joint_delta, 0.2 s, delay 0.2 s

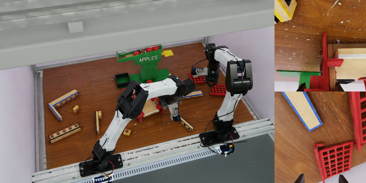R joints -7 90 68 -63 8 -68, 283 -378 109, 7 -17 -98, 85 -51 15, 46. L joints -71 123 104 -66 -29 100, 218 -78 95, 48 8 -88, -17 98 0, 35. Camera -598 311 1164, 65 -19 -74, -27 -96 1

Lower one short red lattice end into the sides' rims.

R524531483505557456499 L500500500501500500501
